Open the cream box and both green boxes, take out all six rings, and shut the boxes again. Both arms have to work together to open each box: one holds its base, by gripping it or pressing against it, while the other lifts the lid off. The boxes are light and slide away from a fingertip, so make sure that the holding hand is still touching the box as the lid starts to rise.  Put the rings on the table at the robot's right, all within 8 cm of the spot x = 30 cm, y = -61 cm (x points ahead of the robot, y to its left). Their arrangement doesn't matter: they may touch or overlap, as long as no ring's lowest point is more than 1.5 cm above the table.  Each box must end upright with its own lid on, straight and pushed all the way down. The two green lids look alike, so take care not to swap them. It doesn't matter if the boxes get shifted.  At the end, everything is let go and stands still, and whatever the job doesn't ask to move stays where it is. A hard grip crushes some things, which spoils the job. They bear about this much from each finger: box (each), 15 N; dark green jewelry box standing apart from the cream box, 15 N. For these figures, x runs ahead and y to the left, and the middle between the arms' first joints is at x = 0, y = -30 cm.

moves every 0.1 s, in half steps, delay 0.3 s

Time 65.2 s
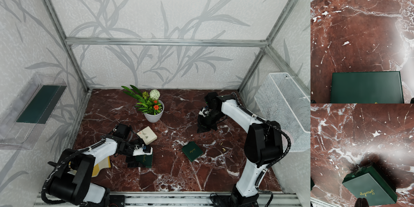C551 R559698362457590487590542492000 L492708330569572501493509401095

R430530515511458558500 L493476601488432517500
R440530519510466554500 L491486606489428515500
R454524513508476542500 L492494611492426512500
R463520509504482533500 L495494614498428508500
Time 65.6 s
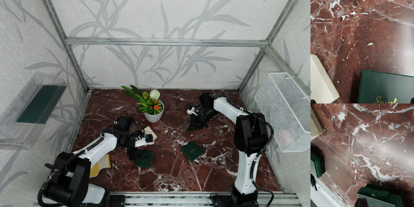C551 R548703366440576477575564515000 L492701342561578513515505401095

R476512503500490521500 L498494606503436505500
R484508499498496514500 L500496599506444502500
R489506494495498509500 L502500585509456499500
R492504493493500508500 L505502575514466496500
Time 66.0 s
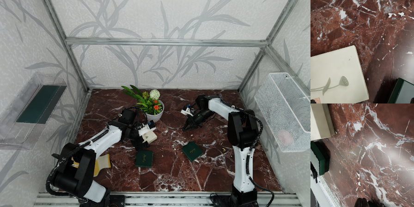C551 R543707369432569473564573525000 L492702356549583526545501411095

R492504493493500508500 L506514548511480497500
R492506493493500508500 L504522527507492498500
R492504493493500508500 L503516516506496500500
R494506494494500506500 L501512511
